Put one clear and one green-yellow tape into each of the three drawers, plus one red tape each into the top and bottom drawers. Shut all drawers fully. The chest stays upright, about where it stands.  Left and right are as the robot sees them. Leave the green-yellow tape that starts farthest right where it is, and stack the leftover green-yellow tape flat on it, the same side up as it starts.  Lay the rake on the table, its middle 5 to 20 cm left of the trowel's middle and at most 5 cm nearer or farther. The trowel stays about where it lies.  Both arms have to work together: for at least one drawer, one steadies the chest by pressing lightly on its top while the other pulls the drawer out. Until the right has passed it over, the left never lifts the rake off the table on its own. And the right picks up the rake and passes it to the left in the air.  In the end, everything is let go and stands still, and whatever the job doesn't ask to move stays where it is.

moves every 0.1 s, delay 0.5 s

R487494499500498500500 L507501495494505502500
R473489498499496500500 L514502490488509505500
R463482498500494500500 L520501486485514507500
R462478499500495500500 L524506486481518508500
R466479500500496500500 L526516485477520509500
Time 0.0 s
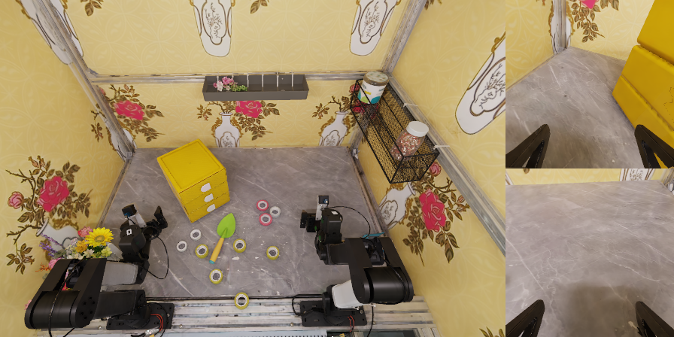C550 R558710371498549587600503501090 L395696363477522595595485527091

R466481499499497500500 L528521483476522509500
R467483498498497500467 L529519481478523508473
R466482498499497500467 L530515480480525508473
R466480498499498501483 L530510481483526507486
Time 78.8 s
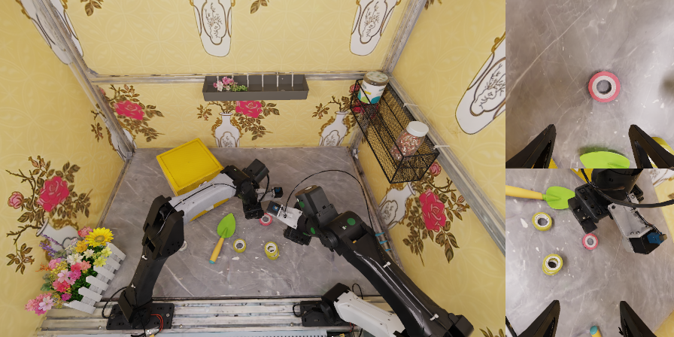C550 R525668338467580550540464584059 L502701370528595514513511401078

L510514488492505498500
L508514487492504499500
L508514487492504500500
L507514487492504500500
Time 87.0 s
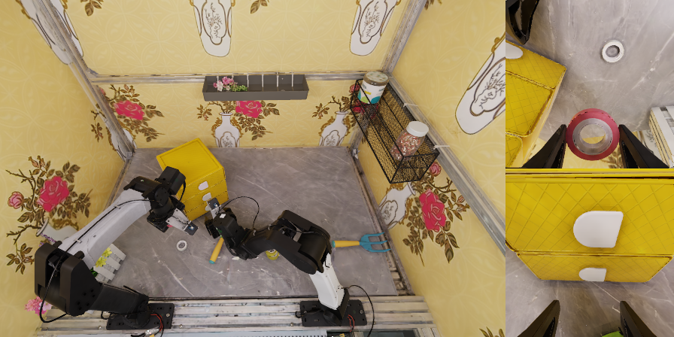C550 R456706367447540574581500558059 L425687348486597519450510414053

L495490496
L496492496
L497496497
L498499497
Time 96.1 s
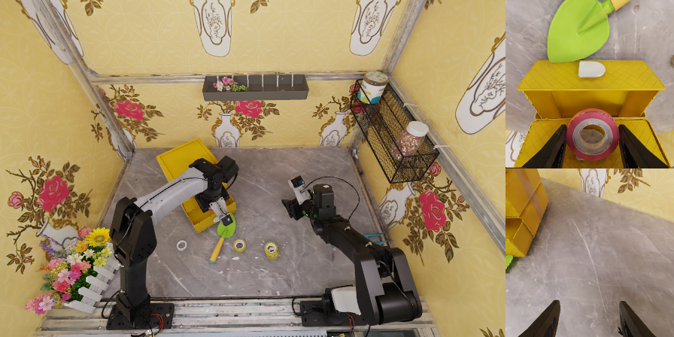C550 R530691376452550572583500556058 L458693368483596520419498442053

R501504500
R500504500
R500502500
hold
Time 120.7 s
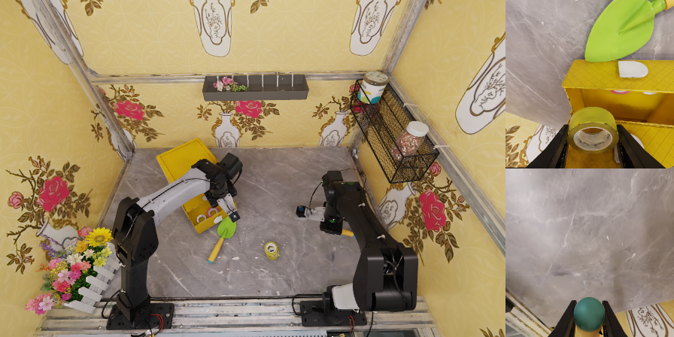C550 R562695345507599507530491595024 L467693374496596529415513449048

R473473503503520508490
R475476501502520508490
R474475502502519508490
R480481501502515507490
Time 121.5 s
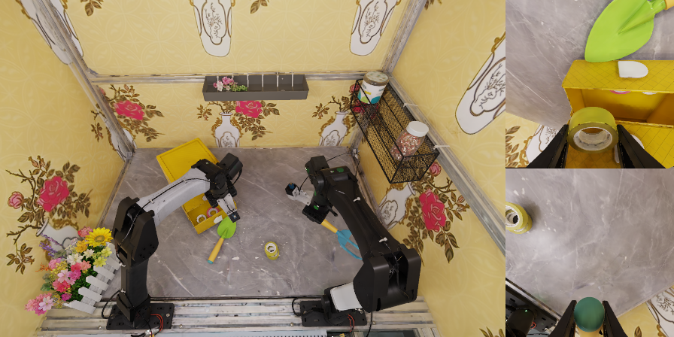C550 R547679349500599514561489578024 L467693374496596529415512449048

R487486500502508505490
R488487500502507505490
R487487500501507505490
R487487501502506505490
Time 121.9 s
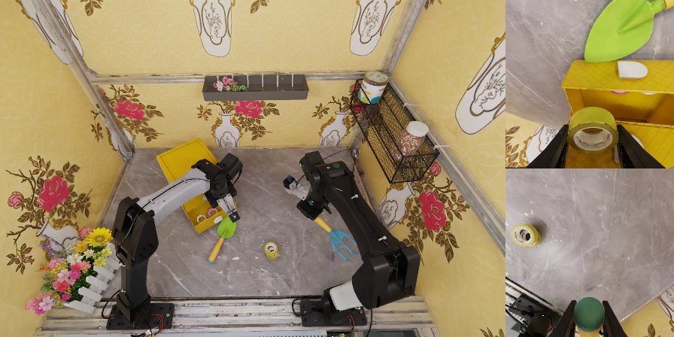C550 R543675350498599514570491571024 L467693374496596529415512449048

R488488501502505504490
R491490500502504503490
R492491500501503503490
R494492500501502503490
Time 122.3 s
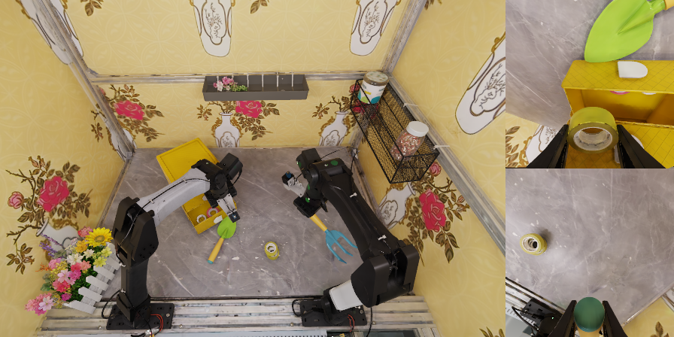C550 R540673351497599515575492565024 L467693374496596529415512449048

R494493500502501503490
R494493500502501503490
R494493500502501503490
R495493500502500502490
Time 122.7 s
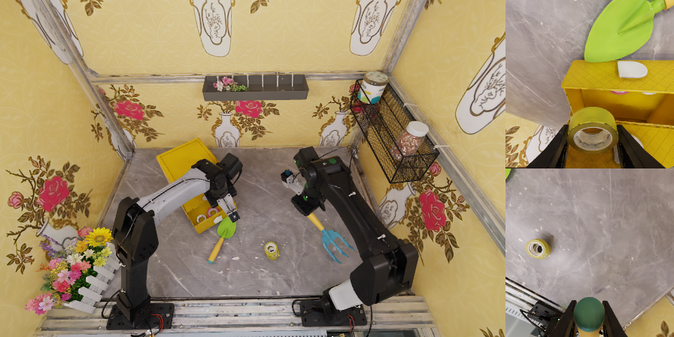C550 R539672351496599516578493563024 L467693374496596529415512449048

R496494500
R498496499
R500497499
R500498499
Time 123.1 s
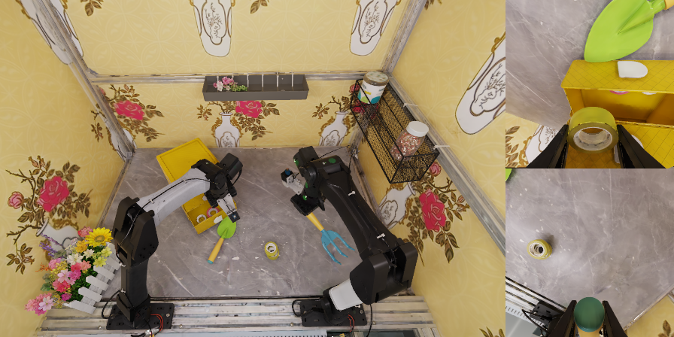C550 R538671351496599515579494561024 L467693374496596529415512449048

R501498500
R501498500
hold
hold
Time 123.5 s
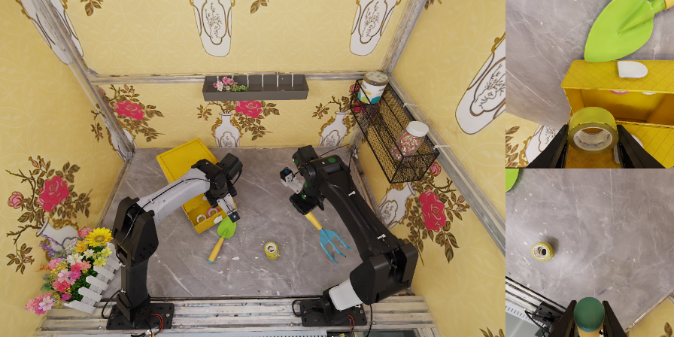C550 R537670351494599516579494561024 L467693374496596529415512449048

hold
hold
hold
L497513506499499501500
L494525512
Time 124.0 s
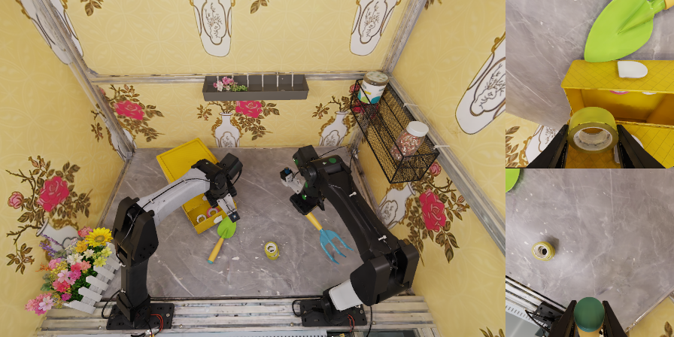C550 R537670351494598516579494561024 L467693374496596529415512449048

L493537514
L496546514
L501543512
L505537512
L505528511
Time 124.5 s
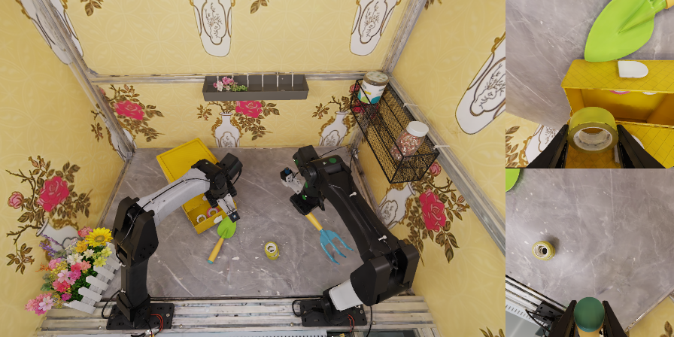C550 R537670350494599516579494561024 L467694374496596529415513449048

L504523510
L503516507
L503511504
L503508502
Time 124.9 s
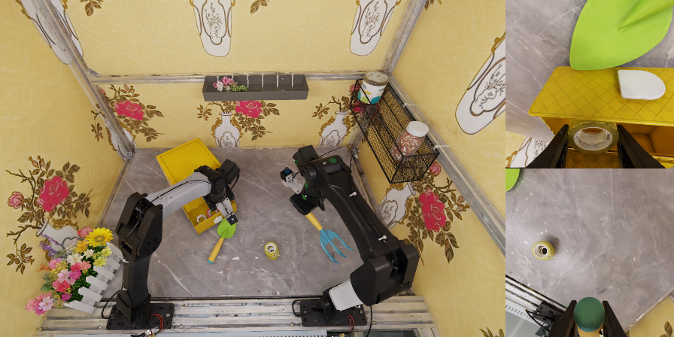C550 R537670350494599516579494561024 L464706377494596527416509447048

L502507501
L502507501
L502507501
L502507501499501500514
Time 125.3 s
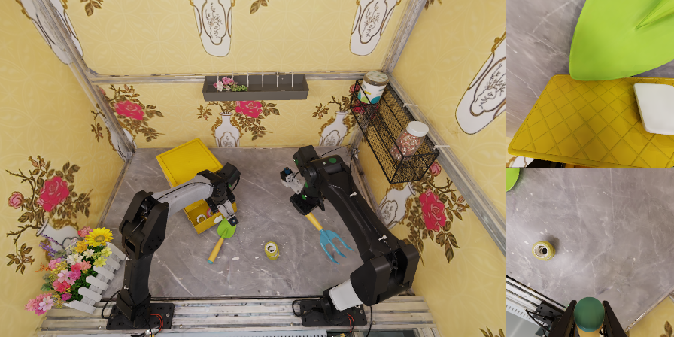C550 R537670350494599516579494561024 L464712379495596529416511448048

L502505501499501500510
L501503500499500501505
hold
L500493499
L500486498
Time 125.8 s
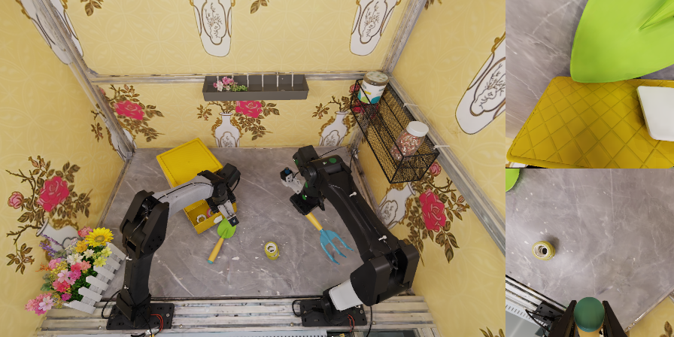C550 R537670350494599516579494561024 L465713379495596529415511448050

L501475496
L501466494
L501453492
L500443488
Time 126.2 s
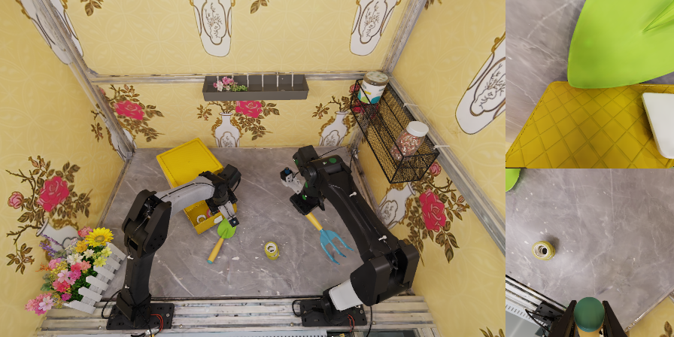C550 R537670350494599516579494562024 L465714379495596528415510448058

L502444485504493500500
L504448480507486500500
L505461476508480501500
L506471476509476501500
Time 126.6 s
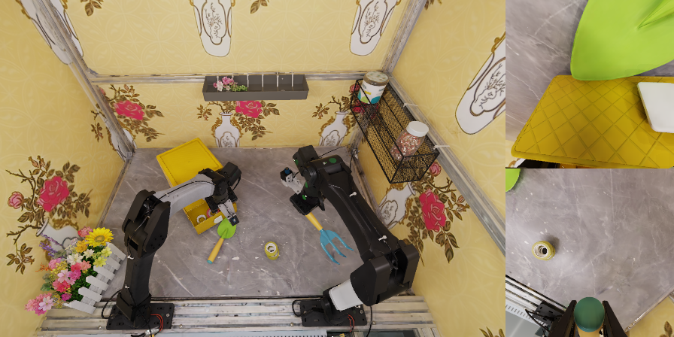C550 R537670350494599516579494562024 L465711379494596527415509448058

L505478479511473500460
L505481482514472499460
L505485483516472498461
L504491482516472497481
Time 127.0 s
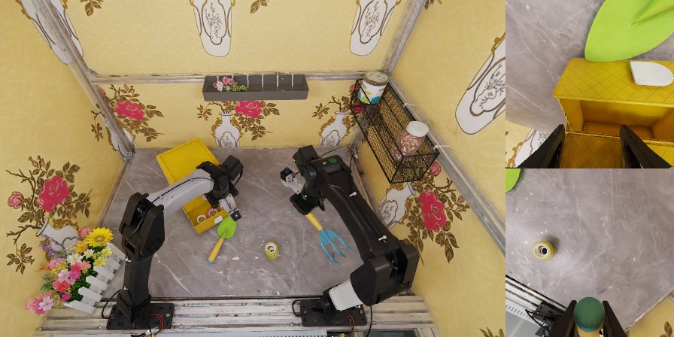C550 R537670350494599516579494562024 L466700378493596529417511446058

L503495482517473497495
L504496485518473495500
L504498489520474494500
L505501491520474493500
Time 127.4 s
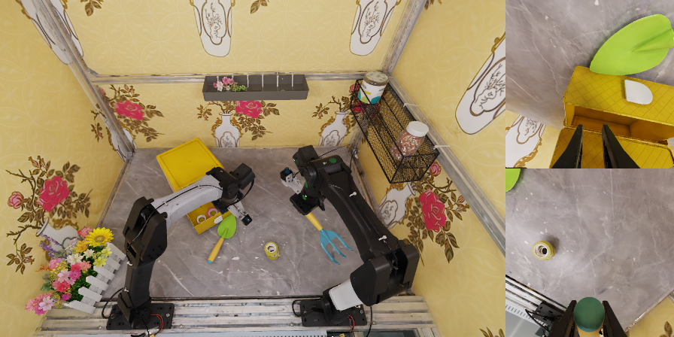C550 R537670350494599516579494562024 L471698371484592534431514429013

L503505494520474493500
L503509497521475493500
L501515499521475494500
L499520499520476495500
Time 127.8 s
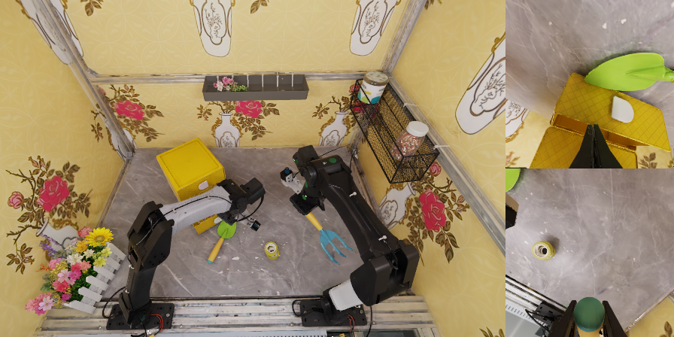C550 R537670350494599516579494562024 L474701365475588541448523418000

L497518503521477495500
L495515506523478495500
L491507514518484496500
L487500519514490497500
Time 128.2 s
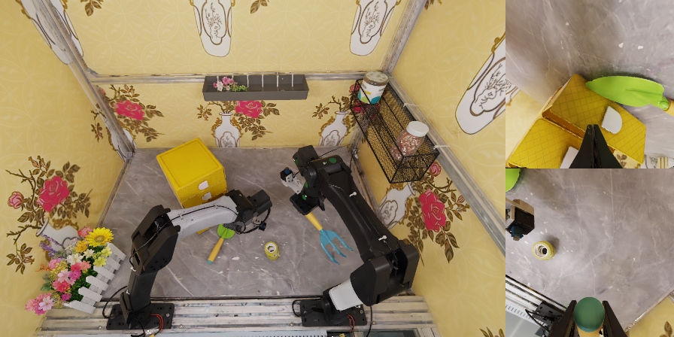C550 R537670350494599516579494562024 L476704362469582549468539414000

L486495521509494498500
L485494522507496499500
L484491524506498500500
L484491524505500501500
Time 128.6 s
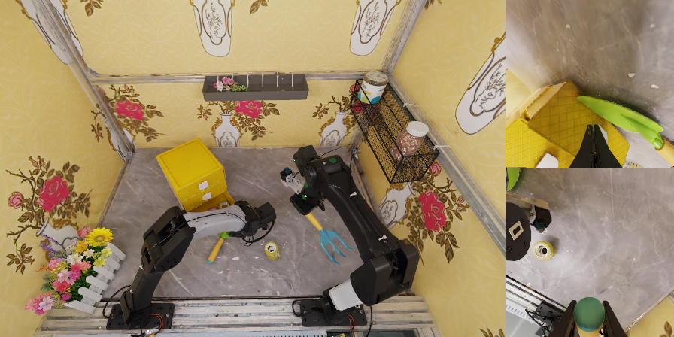C550 R537670350494599516579494562024 L475711362462575554484552416000

L482490527504500501500
L480488532504500501500
L480487531505500500500
L483487528504501500500
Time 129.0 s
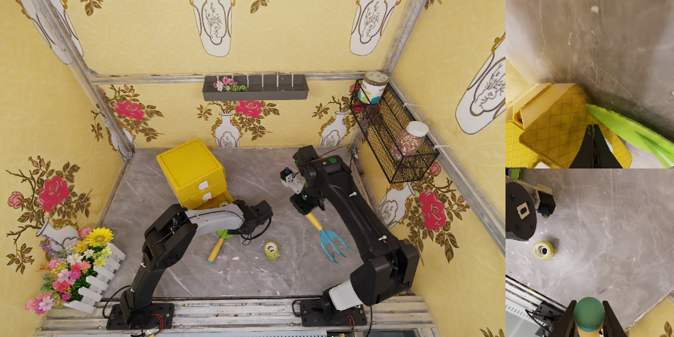C550 R537670350494599516579494562024 L471714368459572556493559419000

L487488522504502500500
L491486518504502500500
L494486515504501499500
L495486513504501499500
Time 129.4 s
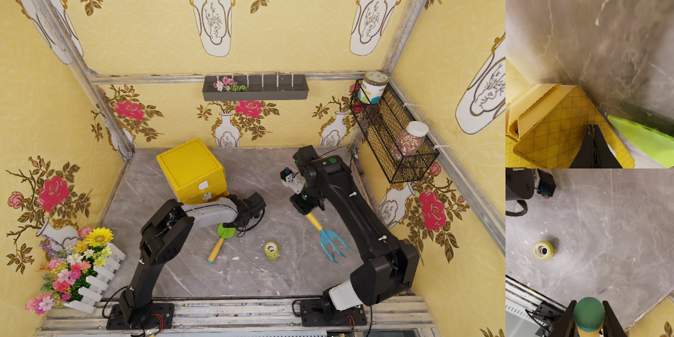C550 R537670350494599516579494562024 L466715376458572556493559420000

L497486509503500499500
L499487506503500499500
L499487505503500499500
L499487505504499498500
